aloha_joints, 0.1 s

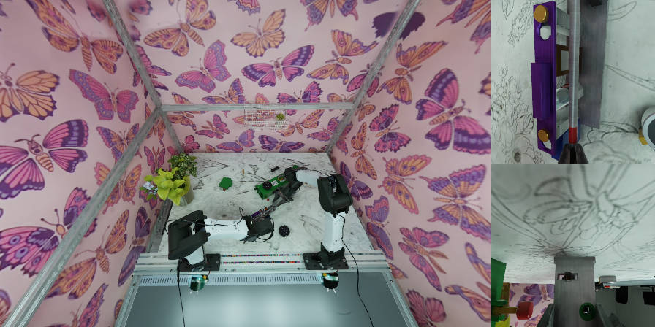R joints 16 120 79 -62 -43 71, 286 -100 50, -35 61 -71, -87 -50 0, 32. L joints -72 92 47 -36 -31 -6, 172 61 50, 53 2 -85, -75 -46 -48, 5. Camera -114 77 889, 65 0 -76, -1 -100 0
[-1.257, 1.602, 0.829, -0.623, -0.544, -0.112, 0.06, 0.279, 2.092, 1.378, -1.086, -0.750, 1.235, 0.35]

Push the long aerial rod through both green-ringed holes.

[-1.246, 1.625, 0.854, -0.602, -0.543, -0.084, 0.00, 0.279, 2.092, 1.378, -1.086, -0.750, 1.235, 0.00]
